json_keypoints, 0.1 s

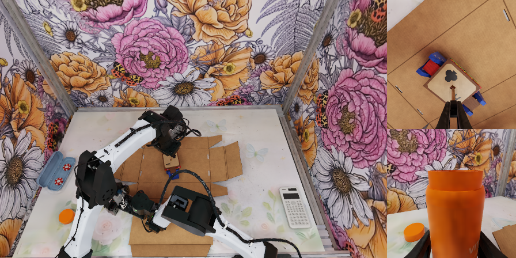R 238 270 108, 38 91 15, 92 -38 1, 53. L 401 21 113, 17 -11 -98, -58 -82 0, 7. Camera -119 -69 897, 63 -1 -77, -2 -100 0
{"right": {"points": [192.3, 160.6, 89.4, 204.1, 284.2, 107.4, 271.2, 256.2, 108.2]}, "left": {"points": [380.8, 35.0, 230.5, 392.9, 10.0, 112.9, 408.7, 32.4, 113.0]}}

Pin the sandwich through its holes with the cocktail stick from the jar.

{"right": {"points": [192.0, 160.5, 87.2, 222.1, 276.5, 104.7, 251.7, 264.3, 105.0]}, "left": {"points": [380.1, 36.7, 235.4, 393.2, 13.9, 117.7, 406.3, 32.3, 117.8]}}
